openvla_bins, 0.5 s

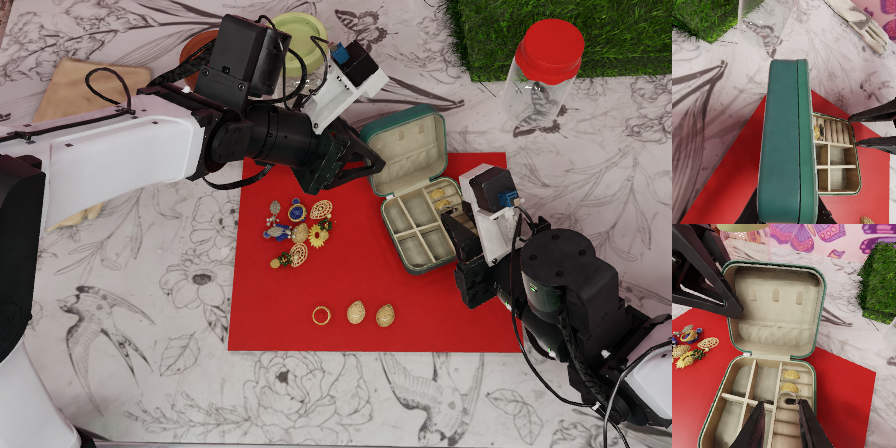R 135 -7 699, -43 -57 70, 87 -47 15, 26. L 38 -74 719, 82 13 56, 36 64 -68, 23. Camera 720, -6 -39 -92

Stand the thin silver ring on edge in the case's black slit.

128 128 128 129 128 128 69 128 128 128 128 128 128 30
